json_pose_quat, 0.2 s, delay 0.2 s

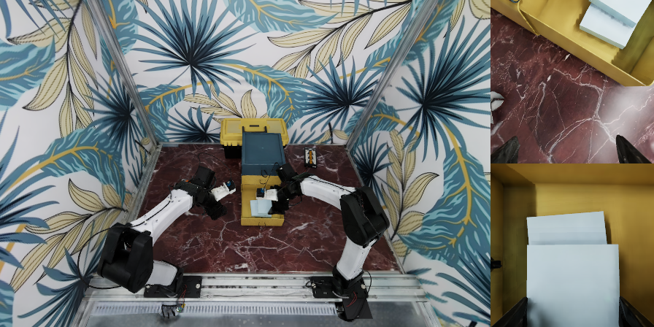R 313 -68 51, 5 45 -89, 100 -1 5, 74. L 280 150 108, 27 -38 -88, -85 -52 -3, 82. Camera -131 63 877, 64 -2 -77, 0 -100 2
{"right": {"position": [0.313, -0.068, 0.051], "rotation": [0.146, -0.687, -0.687, -0.184], "gripper": 0.074}, "left": {"position": [0.280, 0.150, 0.108], "rotation": [0.104, 0.845, -0.477, 0.217], "gripper": 0.082}}

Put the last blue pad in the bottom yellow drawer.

{"right": {"position": [0.311, -0.072, 0.063], "rotation": [0.147, -0.691, -0.684, -0.182], "gripper": 0.089}, "left": {"rotation": [0.103, 0.845, -0.477, 0.217]}}
